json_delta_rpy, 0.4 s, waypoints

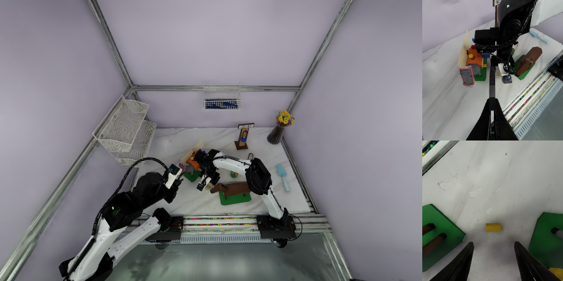R 224 64 57, -16 9 -98, 54 84 -1, 64. L 128 203 281, 61 -48 -64, -62 -78 -1, 6. Camera -125 63 892, 63 -2 -77, -1 -100 1

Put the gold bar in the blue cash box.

{"right": {"position": {"x": -6.2, "y": 4.0, "z": -31.3}, "rotation": {"roll": 0.6, "pitch": -0.2, "yaw": -0.1}, "grip": 0.68}, "left": {"position": {"x": -0.1, "y": 0.1, "z": -0.1}, "grip": 0.00}}
